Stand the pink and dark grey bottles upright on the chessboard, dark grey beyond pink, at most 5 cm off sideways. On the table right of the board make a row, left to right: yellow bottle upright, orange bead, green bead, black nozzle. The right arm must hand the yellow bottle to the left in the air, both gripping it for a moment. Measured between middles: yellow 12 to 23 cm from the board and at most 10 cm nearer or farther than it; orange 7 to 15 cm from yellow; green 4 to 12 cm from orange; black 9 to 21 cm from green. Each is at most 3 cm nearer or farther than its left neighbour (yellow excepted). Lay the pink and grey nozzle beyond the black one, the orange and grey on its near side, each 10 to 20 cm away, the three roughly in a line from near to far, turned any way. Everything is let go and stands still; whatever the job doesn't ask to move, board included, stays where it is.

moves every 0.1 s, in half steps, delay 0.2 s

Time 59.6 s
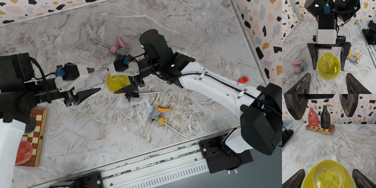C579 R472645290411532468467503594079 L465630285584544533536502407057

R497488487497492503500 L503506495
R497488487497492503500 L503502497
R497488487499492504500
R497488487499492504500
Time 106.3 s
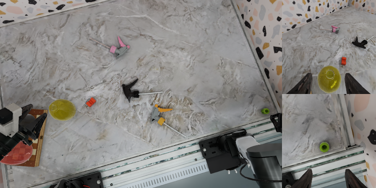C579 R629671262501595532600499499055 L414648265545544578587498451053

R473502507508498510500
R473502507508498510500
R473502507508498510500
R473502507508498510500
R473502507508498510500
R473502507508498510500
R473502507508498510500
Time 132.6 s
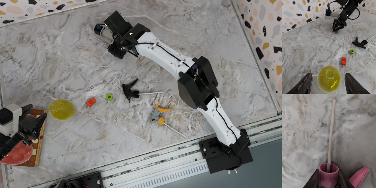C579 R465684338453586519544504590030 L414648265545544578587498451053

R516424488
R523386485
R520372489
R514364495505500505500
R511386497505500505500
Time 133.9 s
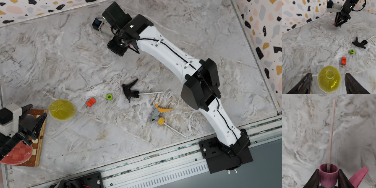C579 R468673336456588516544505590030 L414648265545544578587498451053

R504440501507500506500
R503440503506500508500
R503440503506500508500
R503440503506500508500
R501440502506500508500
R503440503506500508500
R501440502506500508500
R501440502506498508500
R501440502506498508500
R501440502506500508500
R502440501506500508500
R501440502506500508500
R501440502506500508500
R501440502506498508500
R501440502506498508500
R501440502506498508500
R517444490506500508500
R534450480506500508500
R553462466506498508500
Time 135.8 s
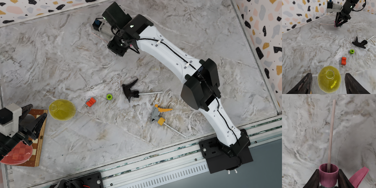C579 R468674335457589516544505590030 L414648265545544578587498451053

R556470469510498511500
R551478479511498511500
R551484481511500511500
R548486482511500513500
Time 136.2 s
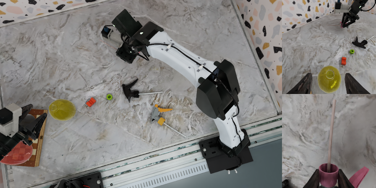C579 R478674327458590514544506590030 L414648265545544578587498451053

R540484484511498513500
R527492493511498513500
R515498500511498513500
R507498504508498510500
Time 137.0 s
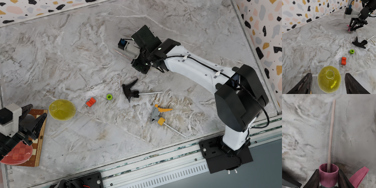C579 R490680320456588517544505590030 L414648265545544578587498451053

R499510504
R499514504
R499518504
R499522502
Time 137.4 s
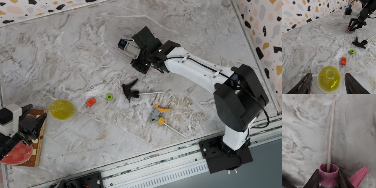C579 R489681321454587518544504590030 L414648265545544578587498451053

R500528500
R502528499
R502526499
R502522499
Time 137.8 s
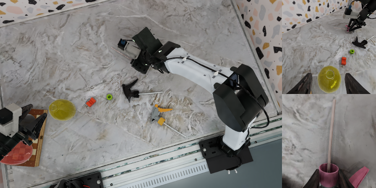C579 R488681322453586520544503590030 L414648265545544578587498451053

R502520499
R503520497
R503520497
R503520497
R503520497
R503520497
R503518497
R503512497
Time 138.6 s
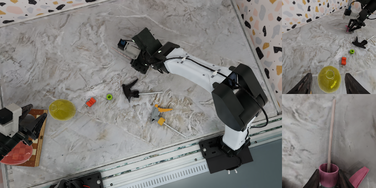C579 R488682322453586520544503590030 L414648265545544578587498451053

R502504501
hold
hold
R502502501500500500520
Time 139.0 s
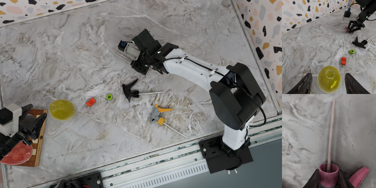C579 R489684321454587519543504590030 L414648265545544578587498451053

R502504501500500500520
R502504501498502499514
R502504501
R509482498
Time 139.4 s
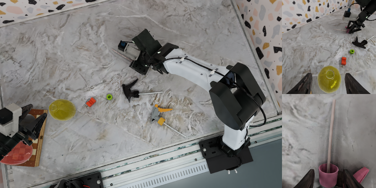C579 R488684321453586519543504590049 L414648265545544578587498451053

R514460495
R527422484
R537380479
R540368461502502501507
R542382445501504498507
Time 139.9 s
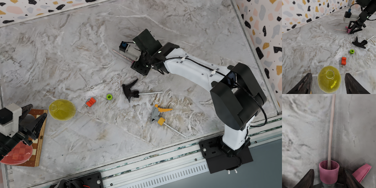C579 R491683320456588517544505590049 L414648265545544578587498451053

R543416433498504493500
R551458416491506487500
R551480404488508482500
R549484403490510483500
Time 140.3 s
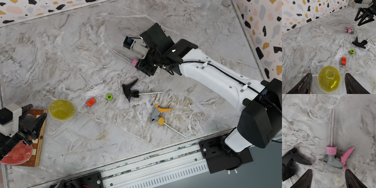C579 R496666314454587519544504590055 L414648265545544578587498451053

R546476407494512484500
R546472413495512486500
R548472415495514486500
R550474416496514484500
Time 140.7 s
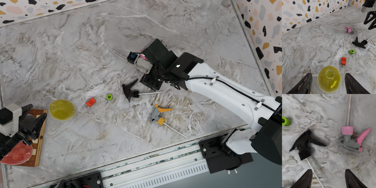C579 R501666299461591513545506589055 L414648265545544578587498451053

R552478413496514484500
R554480415496514484500
R556480414496514482500
R556480416496516482500
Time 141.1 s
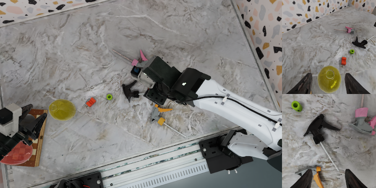C579 R506664286467594511548506588055 L414648265545544578587498451053

R556482416494516482500
R558486416494516482500
R559490419494516482500
R558494424496516482500
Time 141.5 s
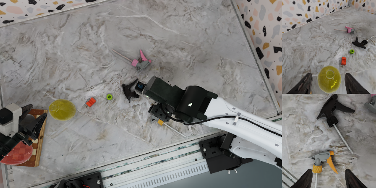C579 R510662272473596508550507586055 L414648265545544578587498451053

R550494445500514485500
R540506465501514488500
R532516480503514490500
R527522484502510492500
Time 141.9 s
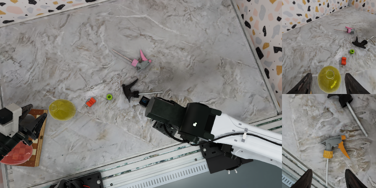C579 R515663260479598505553507585055 L414648265545544578587498451053

R518518488503508495500
R510512492506506500500
R507504498506506500500
R506504502506506500500
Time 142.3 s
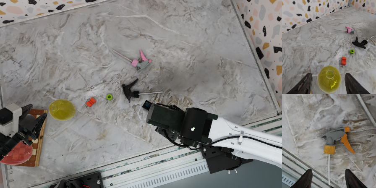C579 R518667257483599504555506583055 L414648265545544578587498451053

R504504507506506500500
R504510507506504500500
R507514506507504498500
R507510506507504498500
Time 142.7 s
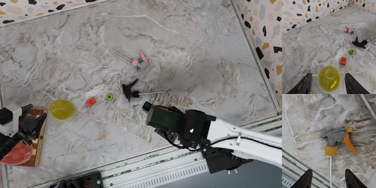C579 R518669257482598504556507582055 L414648265545544578587498451053

R507504506507504498500
R507500506507502498500
R509498505505502497500
R511498505505502495500
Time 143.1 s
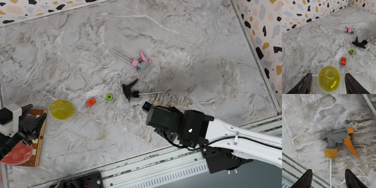C579 R517671257482598504557507582055 L414648265545544578587498451053

R511498505505502495500
R511498505505502495500
R512498503505502495500
R511498505505502495500
R511498505505502495500
R511498505505502495500
R511498505505502495500
R511498505505502495500
R510498503505502495500
R510498501
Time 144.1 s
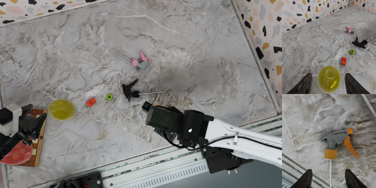C579 R517671257482598505557506582055 L414648265545544578587498451053

R509498498
R506498500
R506498500
R505498497
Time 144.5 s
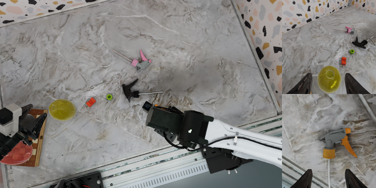C579 R518671257483598507557504582055 L414648265545544578587498451053

R505498497
R505498497
R504498499
R504498499
R504496499
R504498499
R502496499
R502496499
R502496499
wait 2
R498514501
R495530505499502502500
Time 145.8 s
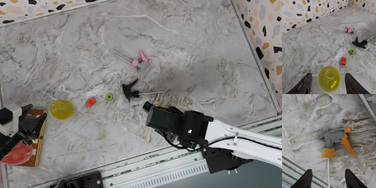C579 R518671257484598507557504582055 L414648265545544578587498451053

R490546508
R487552511
R480548513501504504500
R477542515500504506500
R477536515500502506500
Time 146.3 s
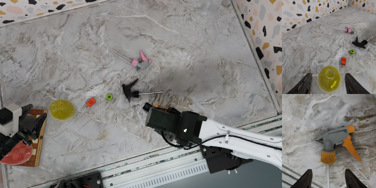C579 R519678257486599506557503582055 L414648265545544578587498451053

R479532515500504506500
R484526512501502504500
R489520511
R494512509501502504494
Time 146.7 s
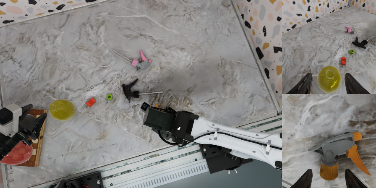C579 R517683258485599507558503582055 L414648265545544578587498451053

R496508507501502504494
R498506508499502502488
R496504507499502502488
R496502507499502502488
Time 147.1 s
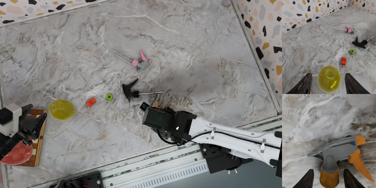C579 R516685258485599507558503581049 L414648265545544578587498451053

R496502507499502502488
R496502507499502502488
R496502507499502502488
R496502507499502502488
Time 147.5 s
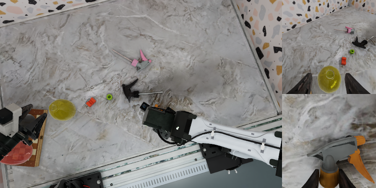C579 R516685259484599507558503581032 L414648265545544578587498451053

R497502505499502502488
R497502503499500502488
R498502501500500500494
R498502501500500500494
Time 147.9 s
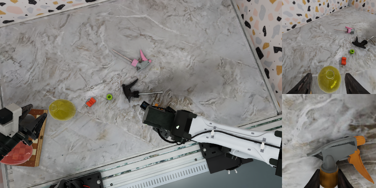C579 R516685259484598507559504581028 L414648265545544578587498451053

R501482498500498500494
R501462496500498500504
R504432493
R500402492
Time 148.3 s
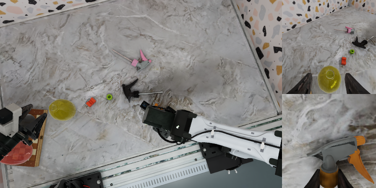C579 R516685259484598507559504581028 L414648265545544578587498451053

R498404491501498504500
R506422491
R513458489
R513478489
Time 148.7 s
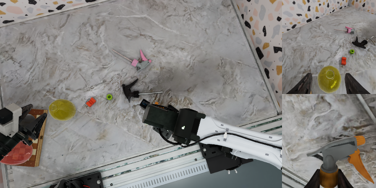C579 R515674260482598508559504581028 L414648265545544578587498451053

R506482493
R499480496
R495480497
R493480496500498506500
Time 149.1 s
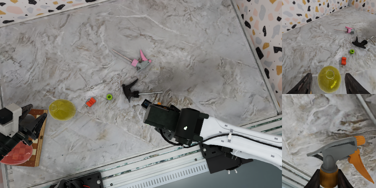C579 R518672259486599507559503581028 L414648265545544578587498451053

R493480496502498507500
R492480498502498507500
R492480498502498507500
R492480498502498507500
R493480496502498507500
R493480496502498507500
R493482496
R495488497
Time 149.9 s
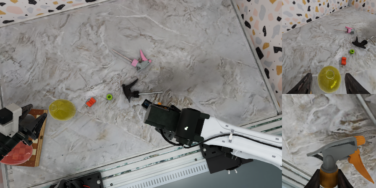C579 R518672259486599507559503581028 L414648265545544578587498451053

R495488497
R495488497
R495488497
R495488497
R495488497
R494488498
R496490501
R496494501
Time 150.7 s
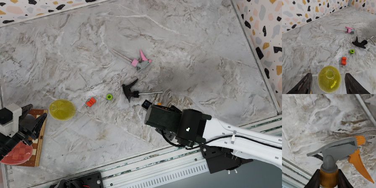C579 R518671258484599507558504581028 L414648265545544578587498451053

hold
hold
R478502498
R455506496
R429514493
